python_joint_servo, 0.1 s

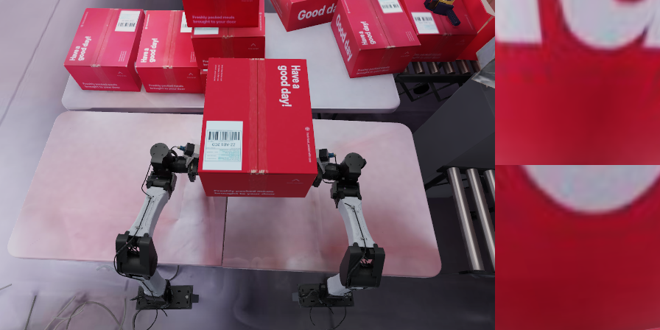R joints -4 95 72 24 -86 4, 391 -166 354, 14 99 0, 99 -14 -7, 2. L joints -7 104 82 22 85 -4, 398 92 354, -4 -100 0, -100 4 6, 3. Camera -17 0 1248, 42 -1 -91, -1 -100 1
right.servo_j([-0.069, 1.664, 1.250, 0.419, -1.492, 0.075])
right.gripper.move(0.002)
left.servo_j([-0.121, 1.813, 1.435, 0.385, 1.489, -0.071])
left.gripper.move(0.003)

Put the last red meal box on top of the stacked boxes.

right.servo_j([-0.039, 1.682, 1.285, 0.431, -1.375, 0.121])
left.servo_j([-0.126, 1.834, 1.424, 0.492, 1.431, -0.100])
left.gripper.move(0.001)
